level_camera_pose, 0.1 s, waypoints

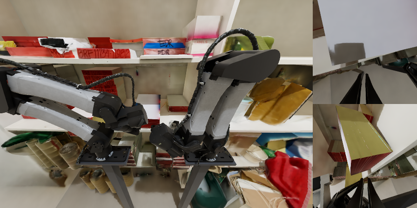R -16 348 360, -46 26 85, 26 96 -15, 11. L -109 352 364, 14 75 64, 96 6 -28, 10. Camera 413, 0 49 87, 100 0 0
R496587340454526585526596485011 L473588341514575564596506472010

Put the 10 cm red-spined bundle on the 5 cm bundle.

R500587342460524588529595488010 L471587343509572569596512475010
